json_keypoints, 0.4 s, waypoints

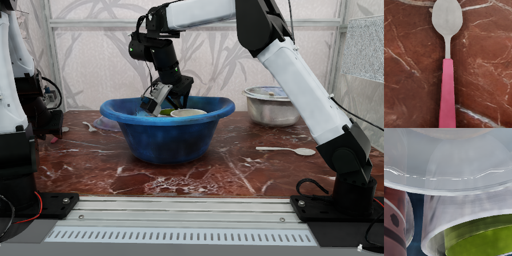R 328 27 121, 40 -19 -90, 60 79 9, 23. L 346 423 22, 63 10 -77, 15 -99 0, 45. Camera -438 -30 303, 95 3 -31, 3 -100 0
{"right": {"points": [280.8, 50.1, 228.4, 315.4, 9.8, 118.6, 341.3, 44.1, 122.7]}, "left": {"points": [270.7, 410.9, 114.2, 350.9, 390.6, 21.4, 341.2, 454.6, 21.7]}}

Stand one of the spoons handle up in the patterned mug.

{"right": {"points": [280.2, 50.1, 228.3, 314.8, 10.3, 118.4, 341.0, 44.8, 122.7]}, "left": {"points": [265.5, 408.5, 99.4, 346.6, 388.4, 7.4, 336.5, 452.2, 7.2]}}
